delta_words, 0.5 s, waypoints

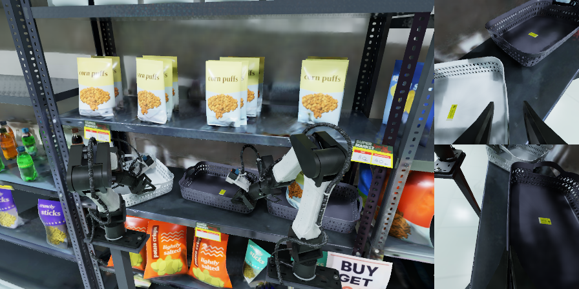R 63 602 835, -73 60 33, 31 -13 94, 3. L -275 587 922, 64 58 50, 52 14 -84, 46. Camera 675, 0 40 91, 100 0 0

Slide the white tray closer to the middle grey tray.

R left 7 up 11 near 17 tipnear 1 ccw 5 tipleft 3 open 38 L left 4 down 14 tipnear 3 ccw 2 tipleft 1 close 46
